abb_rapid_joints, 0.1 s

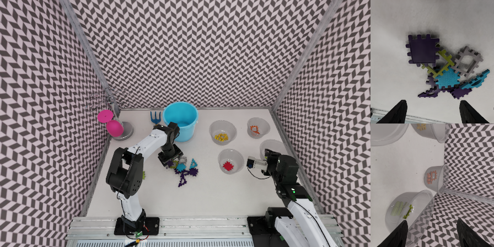R joints -2 37 22 -13 3 -89, 276 -319 157, 87 -8 -49, 48 -3 87, 63. L joints -24 104 78 -66 10 -58, 282 148 83, -12 -14 -98, 57 -82 5, 68. Camera -103 74 892, 63 1 -78, 0 -100 -1
T_ROB_R: MoveAbsJ [-1.5,37.3,21.5,-12.7,3.3,-88.8], vmax, fine, tool0;
T_ROB_R: g_MoveTo 63.4;
T_ROB_L: MoveAbsJ [-23.7,103.7,77.6,-65.7,9.6,-58.0], vmax, fine, tool0;
T_ROB_L: g_MoveTo 68.4;

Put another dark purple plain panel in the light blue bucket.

T_ROB_R: MoveAbsJ [-1.8,36.6,21.3,-12.4,3.3,-88.8], vmax, fine, tool0;
T_ROB_R: g_MoveTo 63.7;
T_ROB_L: MoveAbsJ [-23.0,102.1,78.8,-67.2,7.7,-59.9], vmax, fine, tool0;
T_ROB_L: g_MoveTo 68.9;
